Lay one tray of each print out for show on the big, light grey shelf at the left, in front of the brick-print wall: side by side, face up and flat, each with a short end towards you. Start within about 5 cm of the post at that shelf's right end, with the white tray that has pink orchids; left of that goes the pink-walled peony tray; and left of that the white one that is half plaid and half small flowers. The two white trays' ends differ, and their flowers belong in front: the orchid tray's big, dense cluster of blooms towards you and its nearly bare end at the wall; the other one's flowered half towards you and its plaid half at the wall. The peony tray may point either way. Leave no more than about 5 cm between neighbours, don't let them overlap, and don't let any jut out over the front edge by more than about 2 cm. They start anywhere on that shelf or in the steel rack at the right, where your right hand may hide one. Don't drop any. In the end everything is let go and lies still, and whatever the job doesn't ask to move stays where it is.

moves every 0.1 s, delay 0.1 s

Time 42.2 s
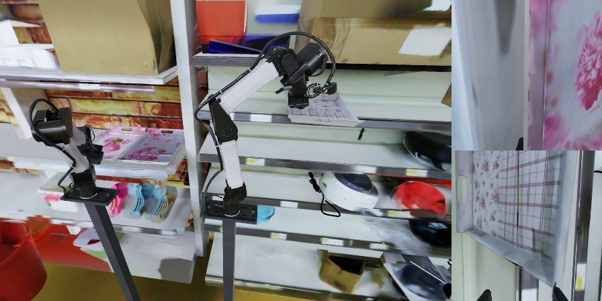C530 R568565447544561566490577437047 L335658500485573567510434574003

R529553477480518506508 L500503497
R528553483482517505500 L499503497
R524550487485515505500 L499503497
R517540484486515505500 L500503497
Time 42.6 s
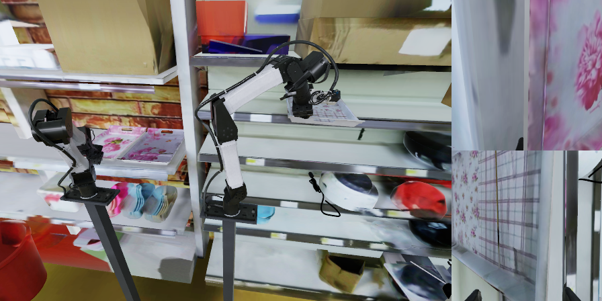C530 R574573447547565559486572432058 L335658500485573567510434574003

R514535485487514504500 L500503498
R514532487488513503500 L500503498
R514533487488512503500 L499503497
R513532486488512504500 L499503497
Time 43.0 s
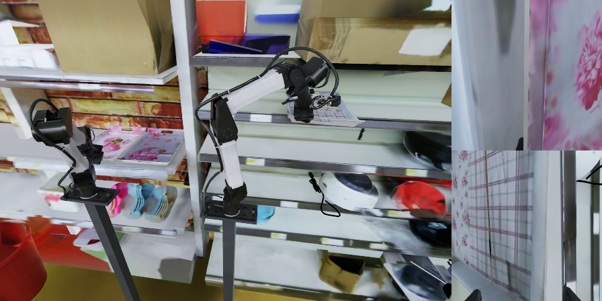C530 R577578450548566558484571431058 L335658500485573567510434574003

R511529484488512504500 L499503498
R512529485489512503500 L500503498
R513530485489511503500 L500503498
R512531485488511504500 L500503498
